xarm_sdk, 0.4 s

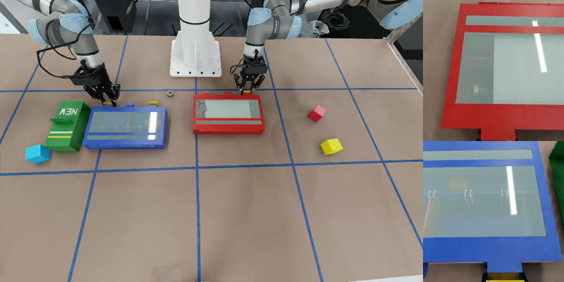R 307 -383 38, 36 -1 -93, -3 -100 0, 37. L 255 234 39, 36 0 -93, -3 -100 -1, 37. Camera 803 7 704, -41 7 -91, 5 100 5
right.set_servo_cartesian([307.2, -383.0, 38.4, 179.8, -21.0, -1.5])
right.set_gripper_position(360)
left.set_servo_cartesian([254.6, 234.2, 38.6, -179.7, -21.2, -1.6])
left.set_gripper_position(359)

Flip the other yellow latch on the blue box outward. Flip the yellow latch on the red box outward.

right.set_servo_cartesian([301.8, -382.4, 39.1, 179.8, -28.8, -1.5])
right.set_gripper_position(507)
left.set_servo_cartesian([249.6, 233.5, 39.2, -179.7, -29.1, -1.6])
left.set_gripper_position(500)
